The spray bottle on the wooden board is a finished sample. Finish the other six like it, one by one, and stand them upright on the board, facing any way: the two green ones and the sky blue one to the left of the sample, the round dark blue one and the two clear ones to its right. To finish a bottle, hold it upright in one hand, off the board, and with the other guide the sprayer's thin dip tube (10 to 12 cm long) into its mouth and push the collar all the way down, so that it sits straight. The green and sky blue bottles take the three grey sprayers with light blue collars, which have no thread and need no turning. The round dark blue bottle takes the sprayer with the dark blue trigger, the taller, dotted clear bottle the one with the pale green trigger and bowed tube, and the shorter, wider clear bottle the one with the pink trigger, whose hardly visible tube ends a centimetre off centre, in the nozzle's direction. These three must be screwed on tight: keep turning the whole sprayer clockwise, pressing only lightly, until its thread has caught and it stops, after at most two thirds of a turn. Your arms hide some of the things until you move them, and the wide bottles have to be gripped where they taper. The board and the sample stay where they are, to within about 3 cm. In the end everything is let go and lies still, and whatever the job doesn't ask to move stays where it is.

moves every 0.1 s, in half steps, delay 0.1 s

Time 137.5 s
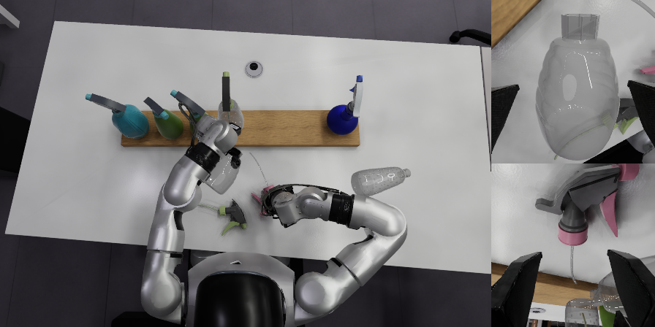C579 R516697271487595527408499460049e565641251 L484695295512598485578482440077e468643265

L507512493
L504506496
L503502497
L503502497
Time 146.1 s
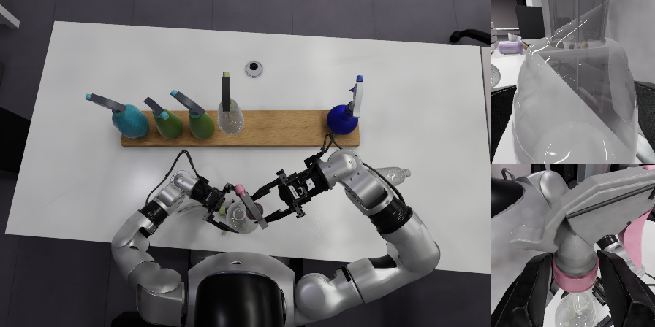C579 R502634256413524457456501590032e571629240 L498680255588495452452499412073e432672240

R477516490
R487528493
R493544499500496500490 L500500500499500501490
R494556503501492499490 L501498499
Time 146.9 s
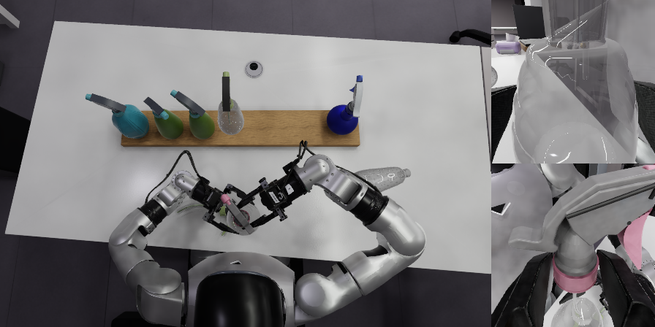C579 R496646253417523449448503585032e569635245 L499680255587495451451498413073e432670242

R501546499501490499490e493534513 L500494492501508499490
R500542494504488498490 L501494493501508499490e498484514
R501534496506490500490 L501494493501506499490e498484514
R501528496504492498490 L500496494
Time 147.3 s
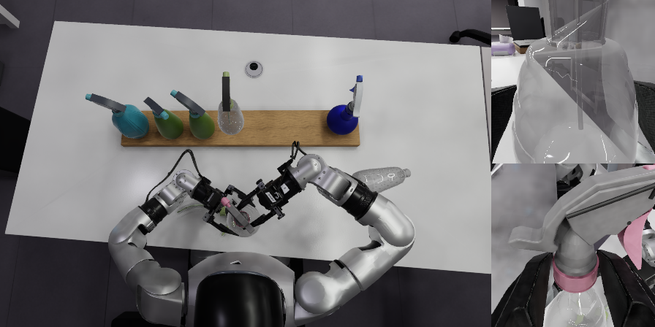C579 R496653253421523444443503582032e568640248 L499679253585495448447499415073e432669243

R501526496501494499490 L501498496
R501522496 L501496496500502500490
R501522496 L500496497
R501522496501496499490 L500496497
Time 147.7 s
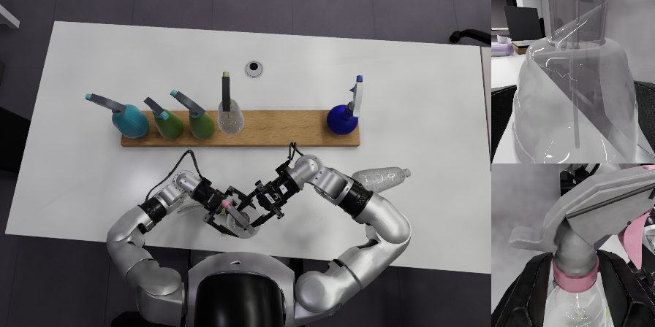C579 R496657252422523442441503581032e567642248 L499678253585494447447498415073e431668243

R500522494501494499490 L500496497501504501490
R498518496501494499490 L500496497
R500512497
R500508497
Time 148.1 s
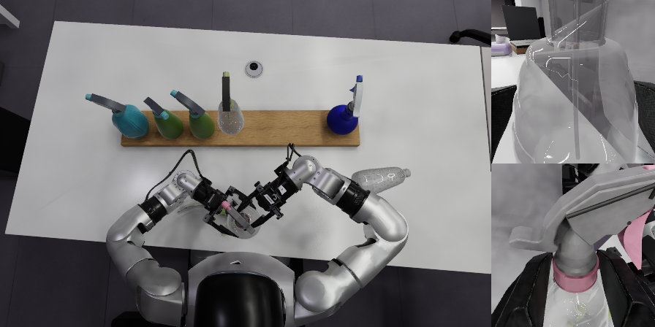C579 R496659252423523441439503579032e567643249 L499678252584495446446498416073e431668244

R500506497
R500504497
R500504497
R500504497
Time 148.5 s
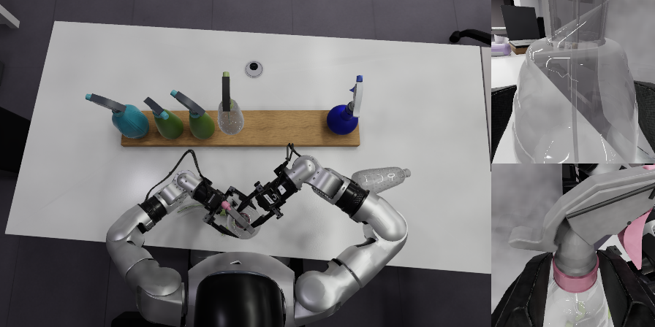C579 R496660252423524440439503579032e567644249 L499678252584495446446498416073e431667244

hold
hold
hold
hold
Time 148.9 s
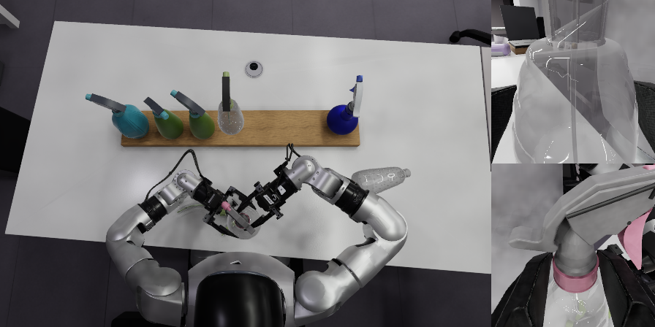C579 R496660252424524440439503579032e566644250 L499678252584495446445498416073e431667244

R502500489501484501490 L501498490503512503490
R505498477501466501490 L501496479506524503490
R506498473503456503490 L502496474506534505490
R508500477503456503490 L502500472507536507490
R506510484503472500490 L501504484506522505490
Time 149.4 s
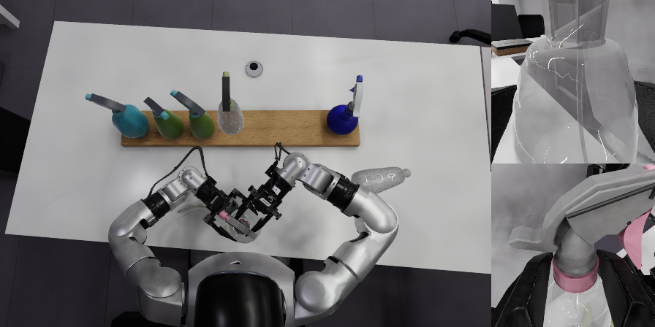C579 R496660248437522426424501565032e563645253 L499676249575498434434500425073e433666247

R504518496501488499490 L501506493503510503490
R504528504501504499505 L503504503500496500490e497488506
R503536508500510497500 L503502506500490500490e492486503
R502530518498524496500 L505500518499474499490
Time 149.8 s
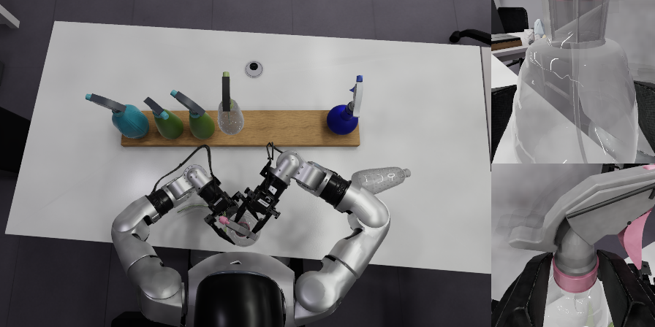C579 R497662247441522423421500561032e561647254 L499677247570501429429500430073e434665248

R502520524499534499500 L507504528497462497490
R501516534498546496500 L507502539498454496490
R500514538500550497500e533484468 L507502542501454496490
R499510540500550497500 L507500545504454496490
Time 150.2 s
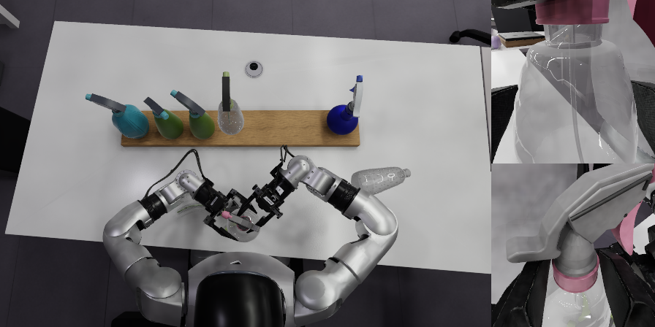C579 R497666251427522436434501575033e565648250 L499679251583500445445497417073e430664245

R499510537497548500500 L507502542503456497490
R497510538496550499500 L506502544503454497490
R499510540497550500500 L505504545503452497490
R499510540497550500500 L505504545504452498490
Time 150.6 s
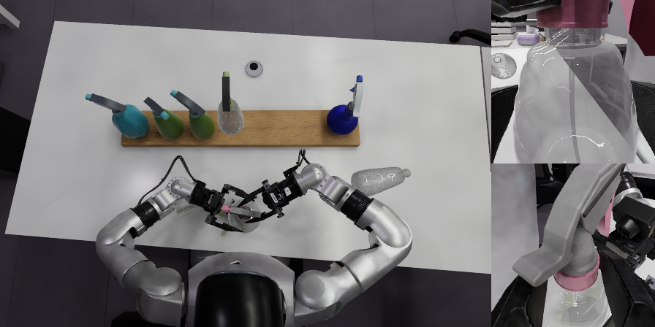C579 R498668257412523459458501591033e570646244 L500680257595500468468497405072e427664241

R499508540497548500500 L503504544504454498490
R499508540499550499500 L503504547504454498490
R500508541499550499500 L503506547504454498490
R501508540497550500500 L500506547503454500490
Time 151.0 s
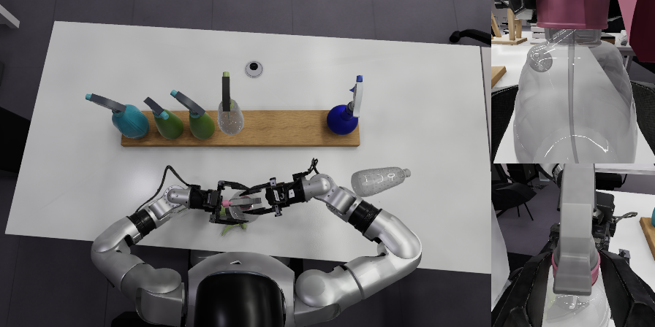C579 R498669263404523486486501599033e573644239 L500682264600500493493498400072e425665237

R501508540499548501500 L499506545503452500490
R503506538499548501500 L499506545503454500490
R501506534500542500500 L499504540503458500490
R502506527500534500500 L498504534503466500490
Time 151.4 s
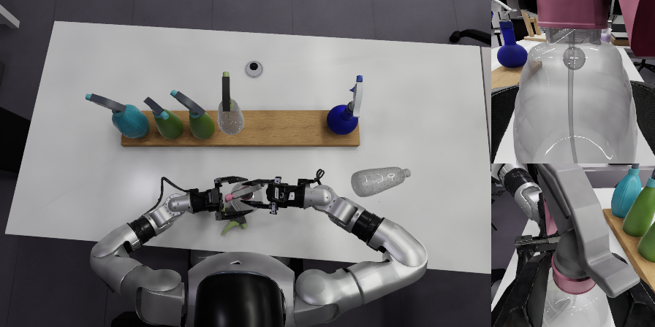C579 R498670270403522513514501599033e575644236 L500683270598500519519498402072e424666234

R502504515499522499500 L498504523501476501490
R505500513499518499500 L499504518501482501490
R504494504499508499500 L499504510501490501490
R503488500 L497504506501494501490
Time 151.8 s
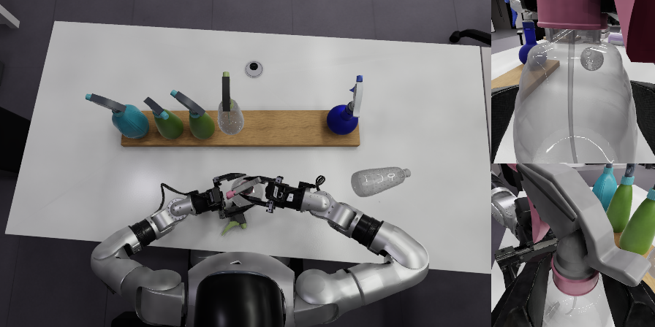C579 R498671272406522526526501596033e575643235 L500683272596499529529499404072e424667233

R501482499499498499500 L496504504499498501490
R501484499 L496506504
R500488500 L495510506
R500492500 L495512506497496503490
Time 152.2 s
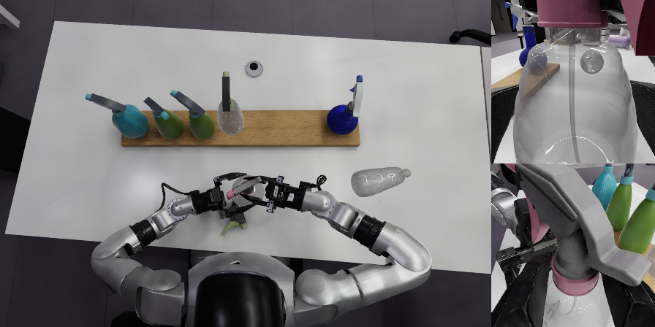C579 R498669272406524525526502596033e575642234 L500682272596499529529500404072e424667233

L494506503
hold
hold
hold
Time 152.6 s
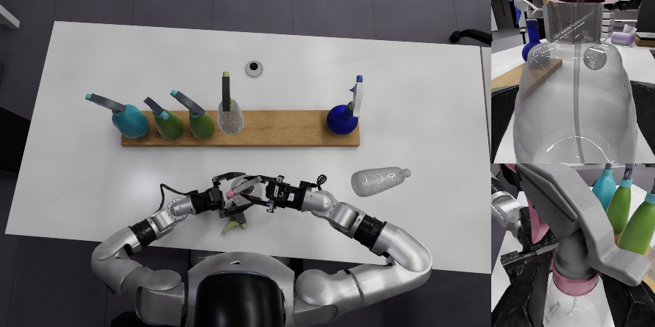C579 R498668272406523525526501596033e575642234 L500683273595500531531499405072e424667232

hold
R500492500496500504490 L503496497504500496490
R500486500492500506490 L501492496507500490490
R503486503488500519490 L503492497507500493490
R505492507488500530490 L503496497
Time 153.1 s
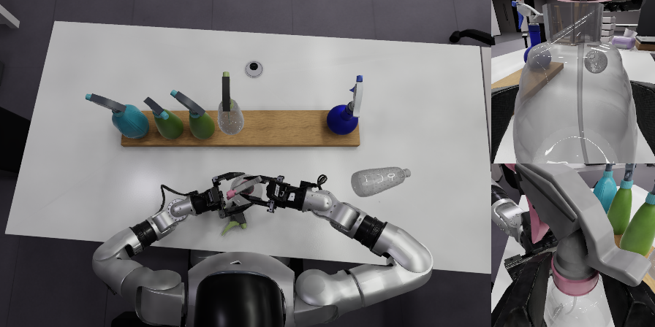C579 R498667272405521524526505596033e575642234 L499683273595496532532499405072e425668232

R505500507494502524490 L503500497
R503506506498502511490
R501510501
R500514500 L503500497
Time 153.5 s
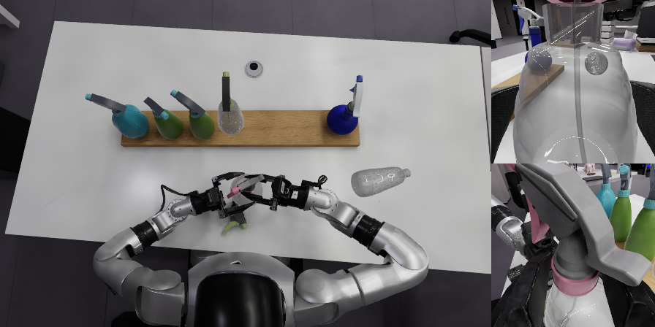C579 R499667273404511524526513596033e575645234 L499682273595495532532500405072e425668232

R498512496
R497508492
R491506497
R487506502
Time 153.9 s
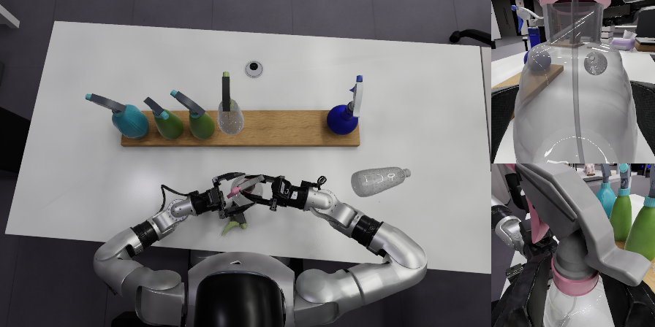C579 R499668273404510525526513596033e575645235 L500682273595495532532500405072e425669232

R490508499500498497490
R494508497503500494490
R497506494506498484490
R497506494509498476490
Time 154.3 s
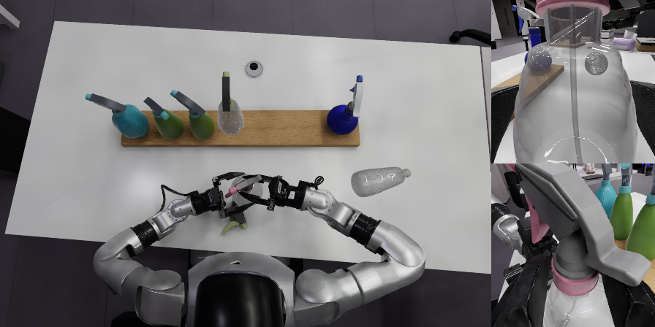C579 R497669273404512525526512596033e575646235 L499682273595495532532501405072e425669232

R498508496509498473490
R501510499508500474490
R501508499505500483490
R501506499503500491490
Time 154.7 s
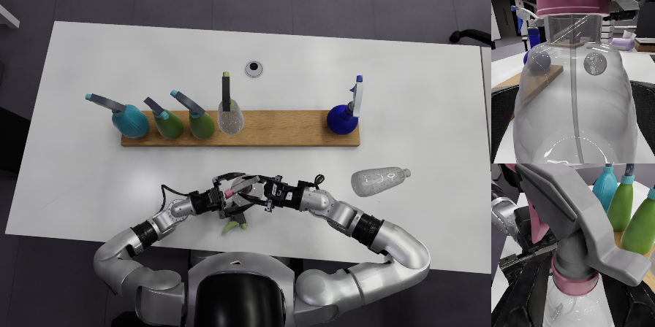C579 R497669273406524525527504596033e575642235 L500682273595495531531501405072e425669232

R501506499
hold
hold
R500500489501484499490 L500498489499514501490
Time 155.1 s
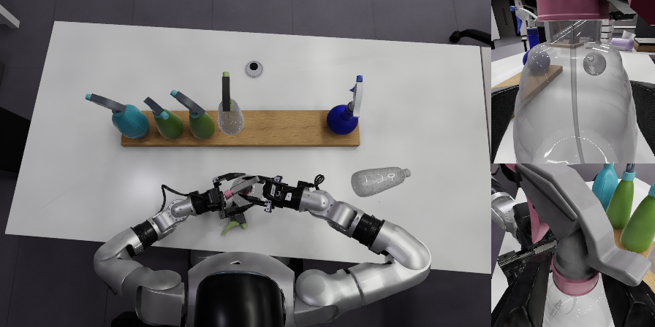C579 R497669272407526525527503596033e575642236 L500682273595495531531500405072e425668232

R499498475501468499490 L498498476499528504490
R497496468500458500490 L497498468497538506490
R494492465501456501490 L496498466497540506490
R494490465501456501490 L497498465497540503490
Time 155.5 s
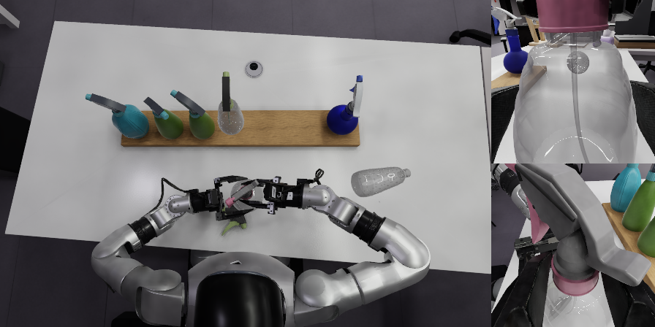C579 R497670268404527508510504599033e574642237 L500682269599497515515502401072e424667234

R496488463501454501490 L497494465497540500490
R497490465501456501490 L497492465499540499490
R497490465501456501490 L499490466499540499490
R499490466501456501490 L499490466499540499490
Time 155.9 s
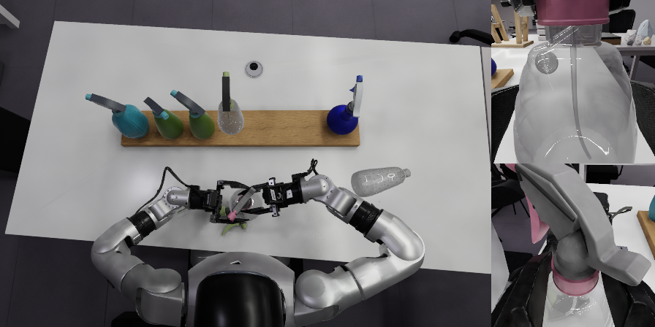C579 R497668262405527482483504598033e573643240 L500681263600498490490501400072e425665237

R499488466501456501490 L497490468499540499490
R500488467501456501490 L497488470499538499490
R500490467501456501490 L497488470499538499490
R500490470501456501490 L497488470499538499490
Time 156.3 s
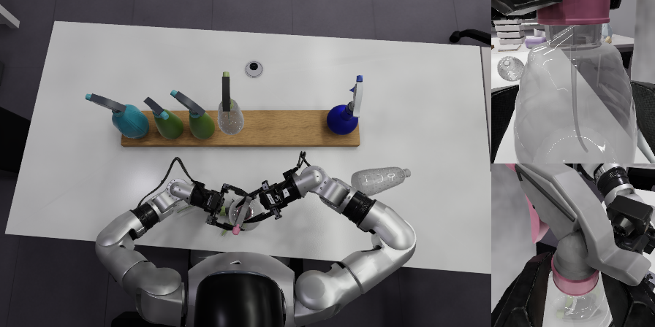C579 R497667256414527457456503590033e570644245 L500680257594498466466501406072e427665241

R502490472503458500490 L496488472499538499490
R501494484503474500490 L498490485500524500490
R501494484503476500490 L497492486500522500490
R501494484501476501490 L497492486500522500490
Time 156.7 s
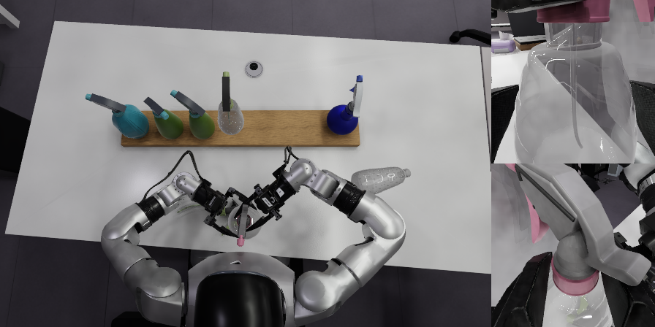C579 R497665251426527439437503578033e566645250 L500678252585499448448501415072e430665245

R499494483503474500490 L498490485500524500490
R500496492503484500490 L498492493499514499490
R500498492503484500490 L498494493499514499490
R500496489500482500490 L497494492500516500490
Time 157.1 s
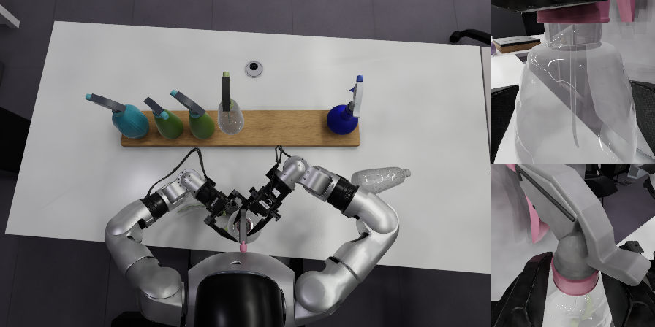C579 R497665248434527430427502569033e563645252 L499678249578499438438501422072e432664247

R499496486503478500490 L498492487500520500490
R500494489503480500490 L498492490500518500490
R500496494503488500490 L498494496500512500490
R499496499500494500490 L499496499
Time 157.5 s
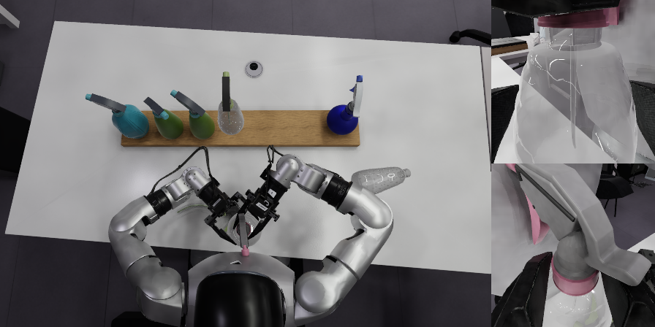C579 R497664246442528423420502560033e561645254 L499677247572499430430501428072e434664249

hold
L499496501
L499496501
L500496503
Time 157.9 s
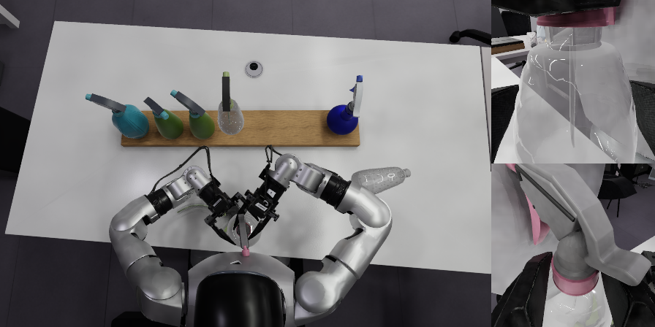C579 R497664246444528422419502559033e561646255 L499677247571499429429501429072e434664249

hold
hold
hold
hold
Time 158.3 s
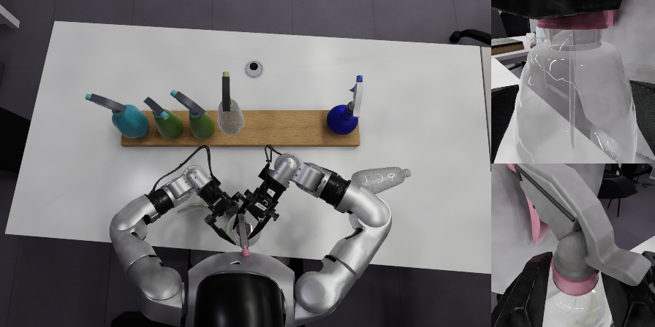C579 R497664246444528422419502559033e560645255 L499677247570499429429501430072e434664249

hold
hold
R499510504500506500505 L502500504499494499490
R500520508500512500500 L502502510499488499490
R498522520500528500500 L504504520499472499490
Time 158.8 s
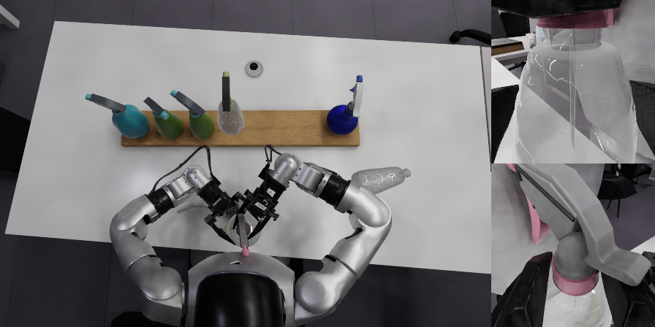C579 R497664246443527423420502560033e561645254 L499677247571499429429501429072e434664249

R500520530500540500500 L504506531499462499490
R497516535500546500500 L504506537501456499490
R497514535500546500500 L504504537503456497490
R497512535501546499500 L506504538503456497490
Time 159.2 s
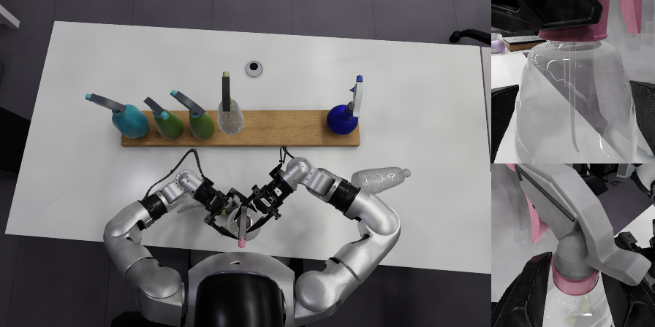C579 R496667251427526437436503577033e565646250 L499678252584498446446499416072e431665245

R499512537501546499500 L506504538503456497490
R500512538501548499500 L504504539501456499490
R499512540501548499500 L503504541503456500490
R499512540501548499500 L503504541503456500490
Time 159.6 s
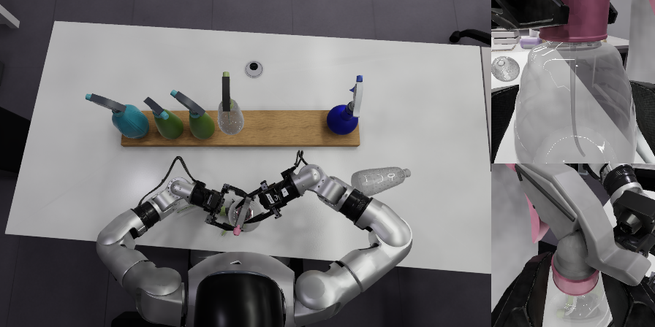C579 R497669257412527460459503591033e570645245 L499680257595498469469499405072e427665241

R499512540501548499500 L503504541503454500490
R500512541500550500500 L503504541503454497490
R500510541501550501500 L502502542503454497490
R500510544501550501500 L502502545504454498490
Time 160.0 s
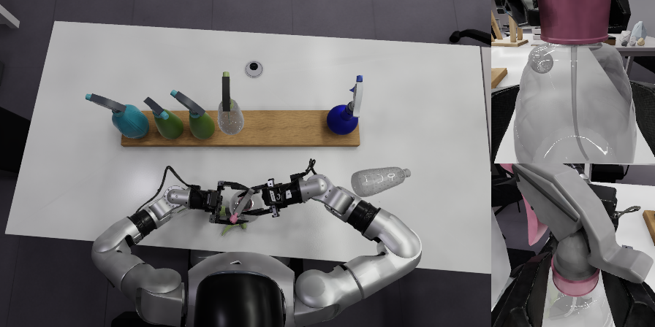C579 R497671263405527486486503599033e573644240 L500682264600498494494499400072e425665237

R502510542501548499500 L500502544503454500490
R504510539501546499500 L500504538503456500490
R504510534499540499500 L498504534501462501490
R505510530499536499500 L498504528501468501490
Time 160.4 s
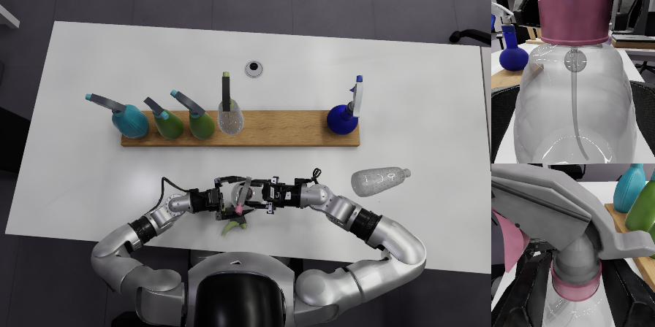C579 R496671270404526512513502599034e574644237 L500682270598498519519499402071e424667234

R506508520499526499500 L498504520501476501490
R508506512500518497500 L498504514501482501490
R506498505500508497500 L499502507501492501490
R504494498 L499502501
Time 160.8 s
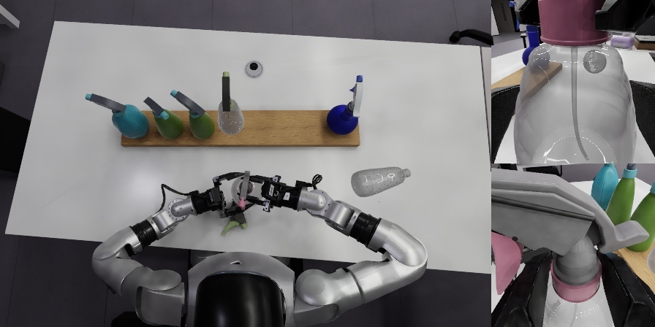C579 R497672273407526525527502596033e574644236 L500682273595497531531500405071e424668232

R504488496499498499500 L496504499501500501490
R503488497 L496504499
R501492499 L494508500
R501496499 L494512500
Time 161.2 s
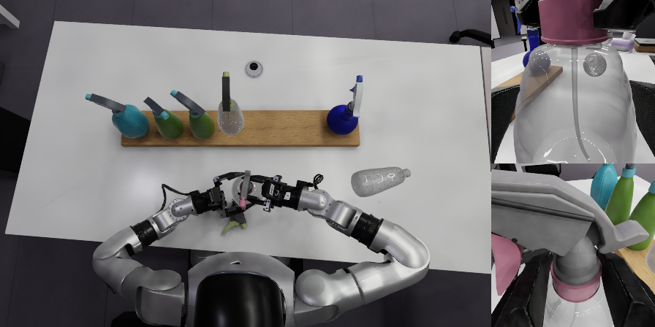C579 R497670273407528525527503596033e575642236 L500681273595495531531500405071e425668233

R501496499 L494512500
R501496499 L494512500
R501496499 L494512500
R501496499 L496510499
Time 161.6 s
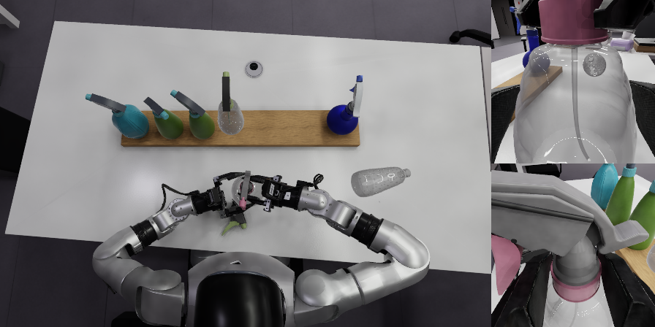C579 R497670273407528525527504596033e575642236 L500681273595495531531501405071e425668232

R501496499 L496510502
R501496501 L496510502
R500496503 L497508503
R500496503 L497508503
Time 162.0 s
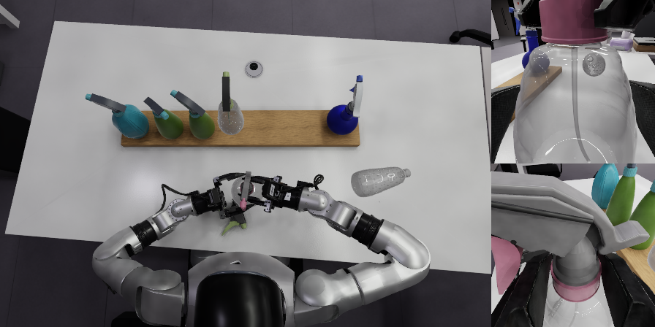C579 R497670272407528525527504596033e575642236 L500681273595495531531501405071e424668232

L497510503
L497510503
L496508502
L497508500
L497508500
L497510503
L497512503496500504490
R500508500 L497512503496500504490
R500518500 L497510500
R500516500500500500519 L499510499
R500512500500500500519 L499506499
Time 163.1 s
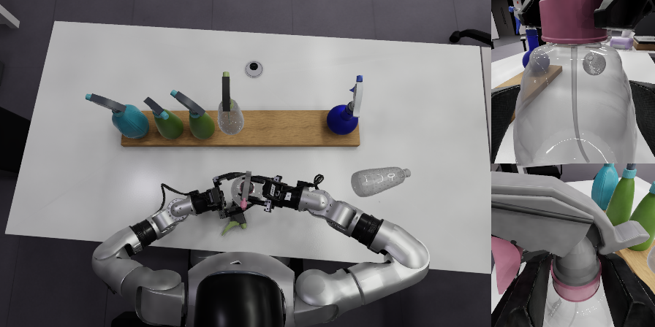C579 R497671273407527525527503596036e575643236 L500682273595497530530502405071e424668232

R497508494499498499513
R495506487
R494506486494496500500
R494506486494494500500
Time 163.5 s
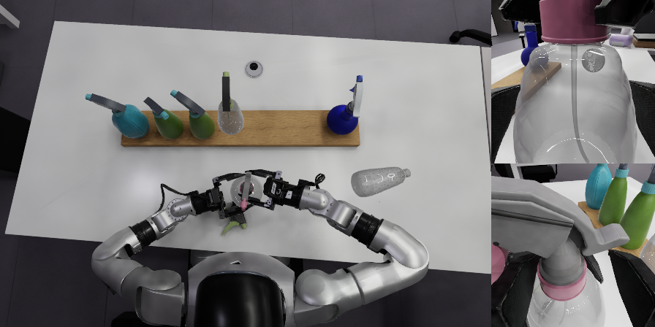C579 R498671274408527528529501596051e575643235 L500683272595498530530501405071e424667232

R494506486497494500500
R511500483497494500500
R530492479 L500496503
R545488490497500500500 L501494501
R547488505497502500500 L503492500
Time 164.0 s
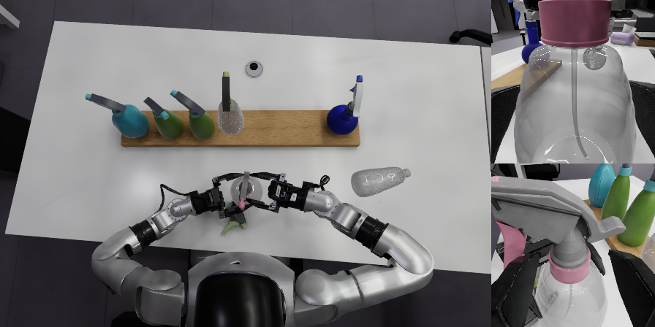C579 R501671272407527525527501596051e576641233 L499684273595500531531500405071e424667232

R545494537493516493500 L498488526503492497490
R549504565488530486500 L491484554501480496490
R545508569487534485500 L486486571501474496490
R545510575485536484500 L496488578500472497490
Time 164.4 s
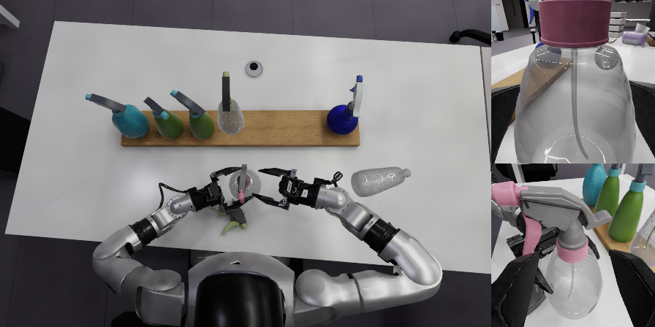C579 R507668276409530529531503595051e576637230 L498684279592500539539499408071e425668233

R545510578485538484500 L506488582503470497490
R544510573487536485500 L511488576503472497490
R545510569484538485500 L518490574503470497490
R548508569484540485500 L527488577504468498490
